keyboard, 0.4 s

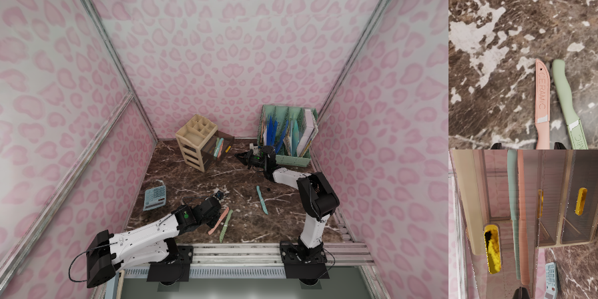R 56 708 536, -87 17 47, 15 99 -8, 0. L -63 785 253, 31 85 42, 80 1 -61, 38. Camera 898, -2 77 63, 100 2 0

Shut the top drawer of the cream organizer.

L> f10 s13 e1
